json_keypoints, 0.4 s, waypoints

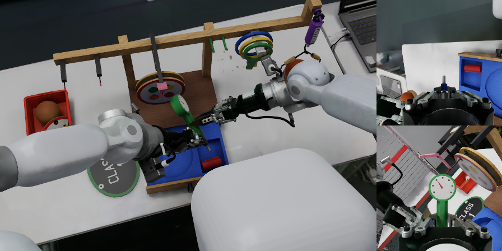R 468 -74 262, 6 93 -37, 65 -32 -69, 22. L 422 -86 231, 14 -67 -73, 6 74 -67, 12. Camera -31 79 1314, 42 -12 -90, -27 -96 0
{"right": {"points": [460.1, -185.4, 306.3, 454.1, -67.4, 276.8, 481.3, -80.6, 247.8]}, "left": {"points": [405.5, -5.5, 319.1, 422.7, -73.7, 220.5, 420.8, -97.7, 242.1]}}

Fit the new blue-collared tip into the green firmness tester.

{"right": {"points": [459.0, -186.7, 304.4, 460.2, -72.4, 266.3, 473.1, -78.9, 252.5]}, "left": {"points": [404.1, -5.9, 317.0, 423.6, -68.3, 213.6, 420.7, -103.5, 245.2]}}
